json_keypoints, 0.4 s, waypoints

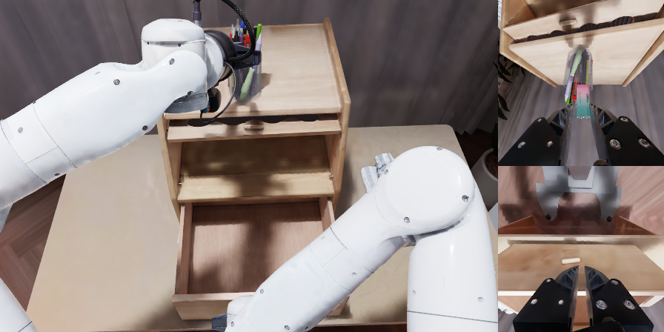R 248 15 139, 38 1 -93, -3 100 -1, 8. L 594 47 524, 82 -18 -55, 17 98 -8, 20. Camera 9 -3 983, 58 2 -81, 0 -100 -3
{"right": {"points": [203.1, 14.0, 250.4, 248.6, 0.5, 139.3, 247.8, 28.6, 139.1]}, "left": {"points": [496.7, 69.4, 590.3, 597.8, 67.0, 522.7, 591.2, 27.6, 526.0]}}

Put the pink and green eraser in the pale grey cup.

{"right": {"points": [203.0, 13.9, 250.3, 248.6, 0.8, 139.2, 247.8, 28.5, 139.1]}, "left": {"points": [510.2, 61.2, 594.0, 611.8, 44.8, 531.4, 607.1, 25.4, 532.2]}}
